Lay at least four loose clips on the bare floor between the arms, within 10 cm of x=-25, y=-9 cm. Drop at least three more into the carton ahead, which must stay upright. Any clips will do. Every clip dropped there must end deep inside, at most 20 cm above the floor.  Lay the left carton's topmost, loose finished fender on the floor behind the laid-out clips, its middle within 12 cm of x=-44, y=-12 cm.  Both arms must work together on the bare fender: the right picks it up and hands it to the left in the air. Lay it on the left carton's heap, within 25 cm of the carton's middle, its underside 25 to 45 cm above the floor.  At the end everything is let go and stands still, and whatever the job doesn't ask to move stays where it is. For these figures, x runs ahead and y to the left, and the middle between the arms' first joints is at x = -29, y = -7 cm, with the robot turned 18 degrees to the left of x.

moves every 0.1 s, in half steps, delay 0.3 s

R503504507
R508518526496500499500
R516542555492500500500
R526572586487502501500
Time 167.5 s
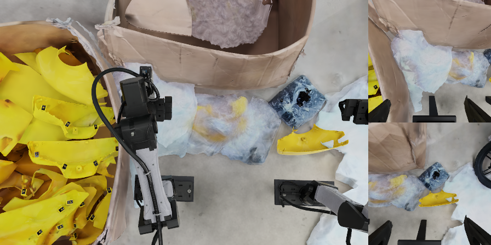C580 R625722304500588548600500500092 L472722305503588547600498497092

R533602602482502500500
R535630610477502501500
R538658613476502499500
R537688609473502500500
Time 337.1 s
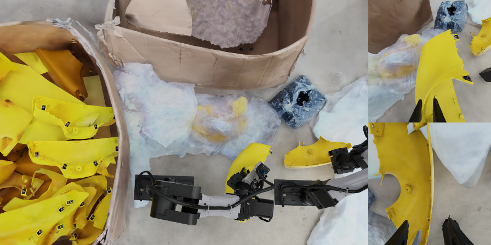C580 R657838266499600500521500402048 L554788253528574561579518442012

L474574449498508498490
L474572449499508496490
L474572451499508496490
L473570455499510494490
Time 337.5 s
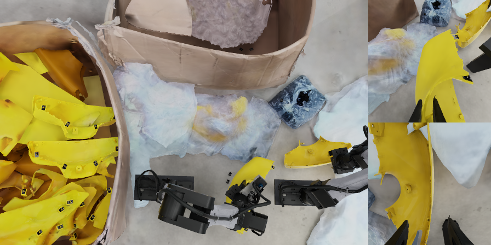C580 R657838266499600500521500402048 L556798242538574556575511435012

L474570459501510494490
L471570463503510497490
L471570465503512497490
L471570467503514495490
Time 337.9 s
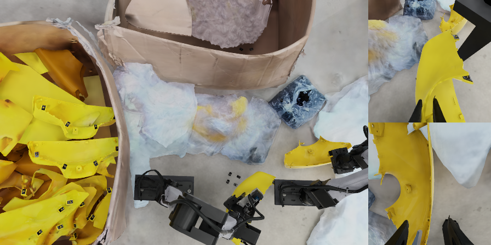C580 R657838266499600500521500402048 L557808229548573548569502428012

L470570469503516495490
L467572474505520497490
L466574478505524497490
L465570484506526499490
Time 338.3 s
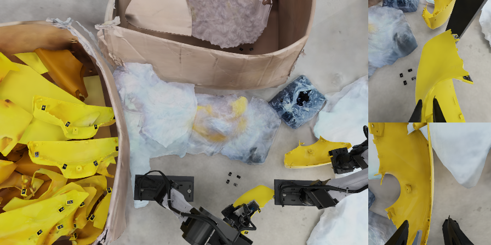C580 R657838266499600500521500402048 L558819218558571540561494421012

L461576489510528502490
L461576491509528504490
L461572493511528507490
L465558500510522508490
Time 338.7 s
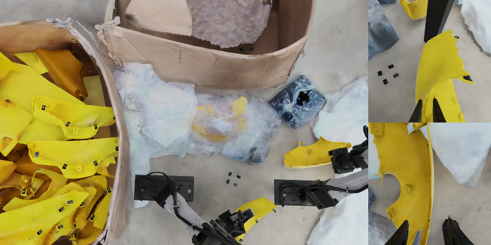C580 R657838266499600500521500402048 L558830209569567528550484415011

L472548504510516508490
L479540503509510506490
L484536500505506503490
L485530503505504503490
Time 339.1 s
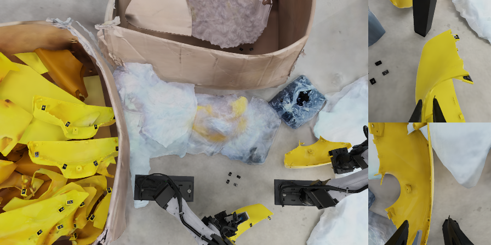C580 R657838266499600500521500402048 L554840207572567521539486409011

L486524507505502503490
L486520509
L486518509
L485520511
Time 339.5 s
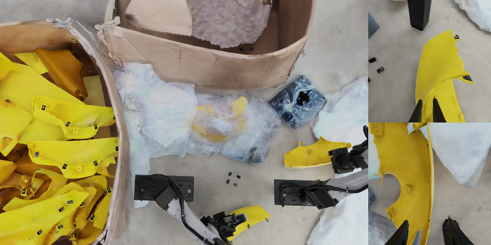C580 R657838266499600500521500402048 L554845205572567519537487408011

L487518511504500501490
L487512513
L486506515
L486502515
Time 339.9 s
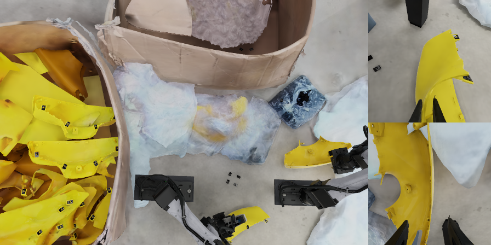C580 R657838266499600500521500402048 L554848204572567519536487407011

L488502516
L488502516
L491502514
L493500511
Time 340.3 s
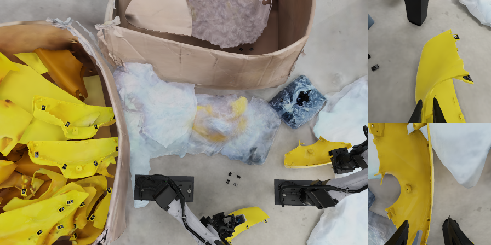C580 R657838266499600500521500402048 L554849204572567518535487407011

L494500509
L494500507
L497500503
hold
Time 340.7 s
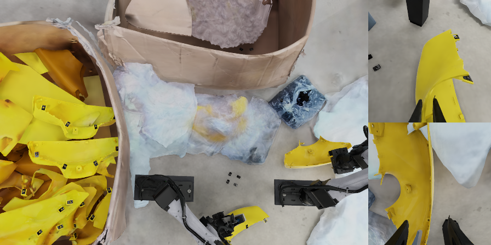C580 R657838266499600500521500402048 L553849205572567519536488407011

hold
hold
R505530495500500500496 L500500500500500502523
R509558488 L500500500500500502523
R507582479496500501500 L500500500498500500517
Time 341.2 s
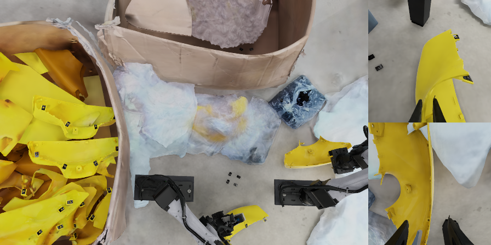C580 R657838266499600500521500402048 L553849205572567520536489407011

R500580480 L501500496
R501570488
R504556493 L491486496
R502546492 L483470494
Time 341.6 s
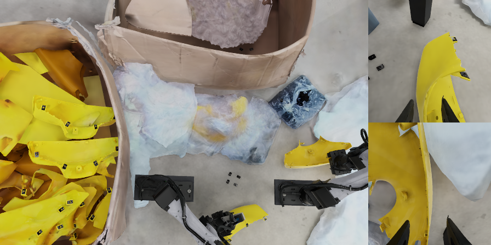C580 R658848264499600500519500402046 L553849205572566520536488408033

R499534494 L480442489
R499526494 L488414479495500497500
R499520494 L500424480494500492500
R499514494 L521426486494498492500
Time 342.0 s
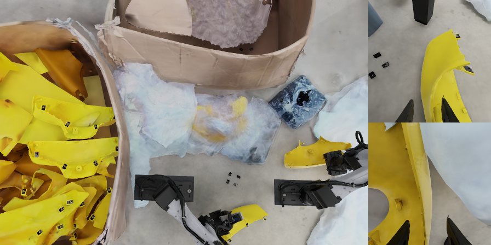C580 R659855264499600500520500402045 L549847207570569521536492407033

R499512494 L533428501
R499512494 L543414501
R499512494 L543430499495502495500
R499510494498498500460 L534438514498506500500
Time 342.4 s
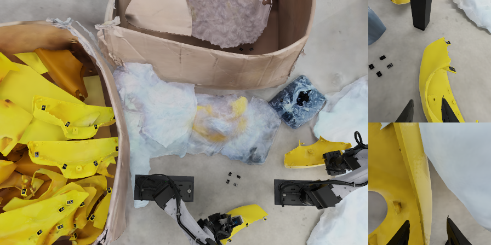C580 R659856264499600500520500402045 L549835205570568521536491407033

R499508494498498500460 L526440530502508502500
R501504496498498500478 L530430540502510502500
L527442527502510502500
L520448531503514505500
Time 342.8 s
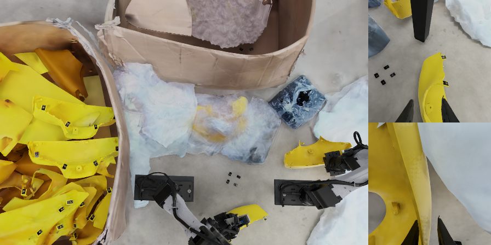C580 R659857264500600499520499402004 L554824209571567521538489408033

L516448540503516505500
L517440553501516504500
L514452536501516504500
L513454536501518504500
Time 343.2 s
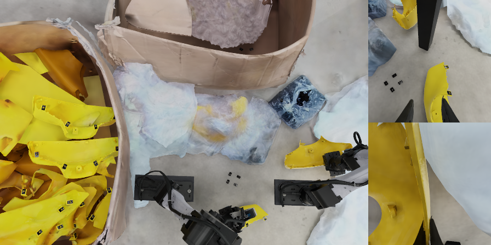C580 R659857264500600499521499402003 L557815216571568520537489408033

L509454541503518505500
L511444554501518504500
L511452535502518502500
L511452535500520500505
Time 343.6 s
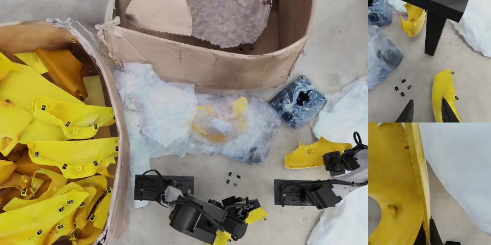C580 R659857264500600499521499402003 L559807226569570519535491407033

L505452540502520502505
L507442553502520502500
L511450533500520500500
R500472500 L518430547501524496500
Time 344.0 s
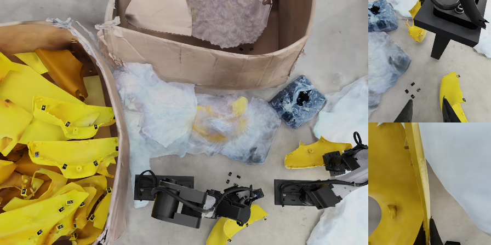C580 R659857264500600499521499402003 L559800236567572518533493406037

R500442500 L522408566501526496500
R502394500 L525380588502530492500
R514358509506502493498 L527368588503534488500
R519362515508502490498 L520368584505540489500
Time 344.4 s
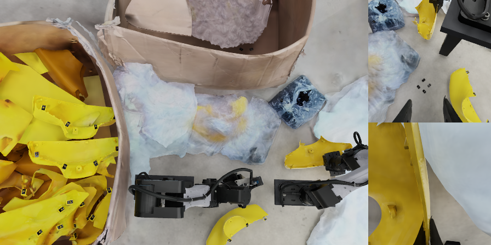C580 R658856263498600498521498402003 L555796246562576517531495405037

R516382512506502491498 L514370583505542489500
R503430505503502495498 L515380571507540487500
R500464502 L517390561507538485500
R496486499 L513408552507534487500
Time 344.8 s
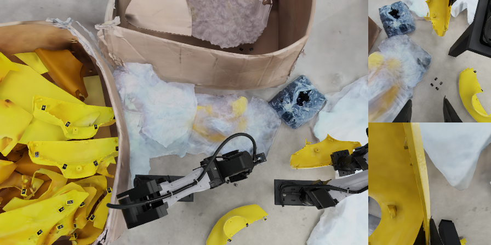C580 R659834264499600498521498402003 L553779266558580511526495404037

R492488498 L512428540507528487500
R492488498 L511426541509526488500
R492488498 L506426546506524491500
R498488502 L509424553507522489500
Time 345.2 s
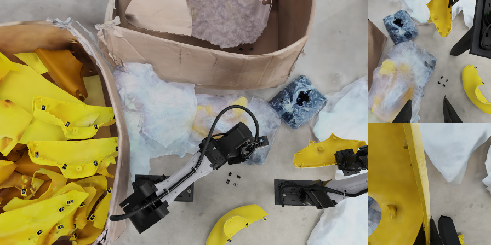C580 R660831264500600498521498402003 L552767277560580506516496401037

R500492502 L509428549509522488500
R498496502 L512444529507520487500
L513448525507518489500
L511452523504514491500
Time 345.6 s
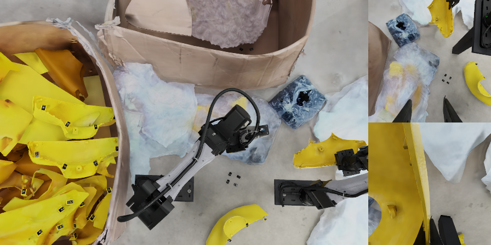C580 R659830264501600499521499402003 L550760284559581503511496401037

L511452525505512489500
L509456523505512489500
L510460519505510489500
L511460517505510489500
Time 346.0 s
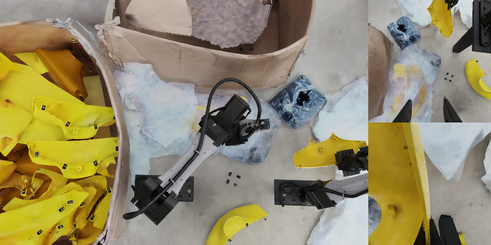C580 R659830263501600499520499402003 L549756288558581501506497400037

L511460517505510489500
L511460517504510491500
L511464515504508491500
L512468511503508488500
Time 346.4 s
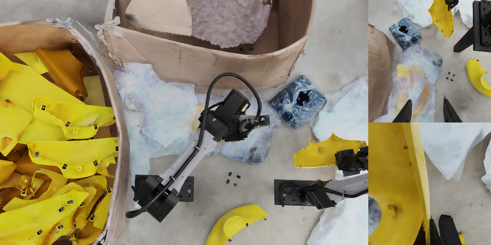C580 R659830263501600499520499402003 L549754290558581500504497400037

L511472507503506488500
L511472505502506490500
L511474505502506490500
L511474505502506490500
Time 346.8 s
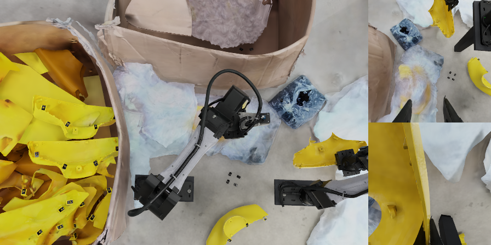C580 R659830263501600499520499402003 L549753292558581500503498400037

L509478504500504490500
L506486501499502494500
L504494499
hold
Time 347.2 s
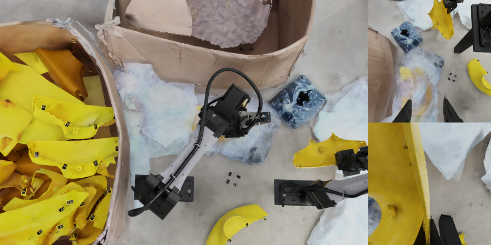C580 R659830263501600499520499402003 L550751292561579500501499400037

hold
hold
R487474505
R473450512
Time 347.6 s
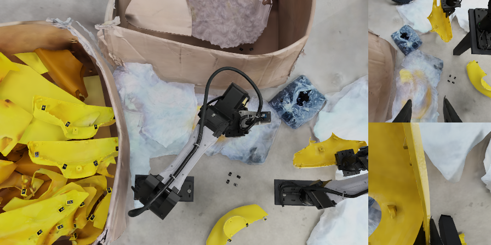C580 R659830263501600499520499402003 L550750292562578499500498400037

R459414526
R453394535505502497498
R444384539505506497498
R443386543505508497498
R439392552507510495498
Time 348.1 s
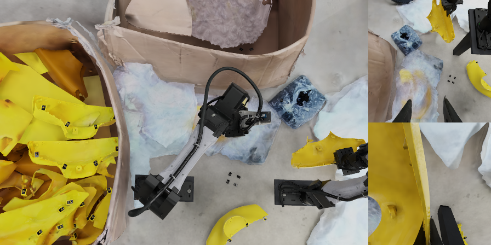C580 R651817265498600497523497403003 L550750292562578499500498400037

R440394566510512492498
R430404573512514494498
R422414573509516496498
R427432568509516498498
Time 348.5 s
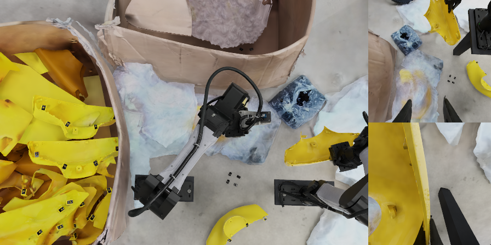C580 R638798269498600495525495403003 L550750292562578499500498400037

R433444563509518498498
R436452555508518500498
R432456555506516499498
R430460556506514499498
